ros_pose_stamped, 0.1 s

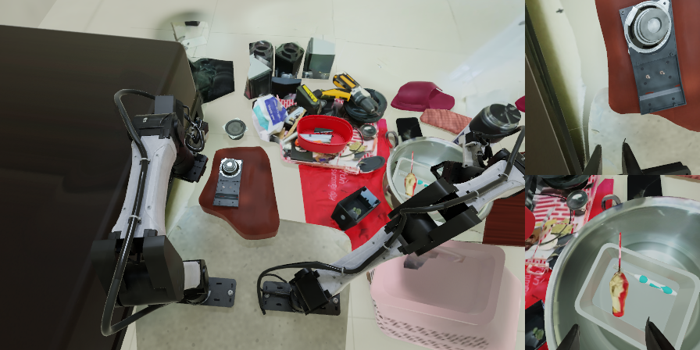R 352 -520 196, 64 17 -75, 4 -98 -19, 48. L 254 160 257, 18 -6 -98, -26 -97 1, 14. Camera -96 -40 917, 48 3 -88, 7 -100 0
right_pose: {position: {x: 0.3517, y: -0.5203, z: 0.1963}, orientation: {x: -0.936, y: 0.014, z: -0.339, w: 0.095}}
right_gripper: {position: 0.0477}
left_pose: {position: {x: 0.2536, y: 0.1604, z: 0.2573}, orientation: {x: 0.987, y: -0.130, z: 0.095, w: 0.016}}
left_gripper: {position: 0.0139}

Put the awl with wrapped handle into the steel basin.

finished: true
